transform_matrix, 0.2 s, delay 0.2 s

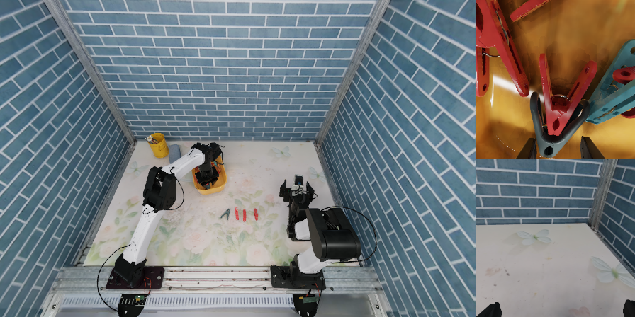R 359 -341 128, 97 -22 -13, -20 -97 11, 92. L 411 72 24, -6 -2 -100, 45 -89 -1, 35. Camera -127 -67 879, 64 -1 -77, 0 -100 1
right matrix: 0.153 -0.203 0.967 0.359 0.080 -0.973 -0.216 -0.341 0.985 0.110 -0.133 0.128; gripper: 0.092
left matrix: 0.892 0.449 -0.061 0.411 0.449 -0.894 -0.015 0.072 -0.061 -0.014 -0.998 0.024; gripper: 0.035

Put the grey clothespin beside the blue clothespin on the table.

right matrix: 0.153 -0.203 0.967 0.359 0.079 -0.973 -0.217 -0.342 0.985 0.110 -0.132 0.128
left matrix: 0.887 0.446 -0.116 0.404 0.451 -0.892 0.023 0.075 -0.094 -0.073 -0.993 -0.004; gripper: 0.036
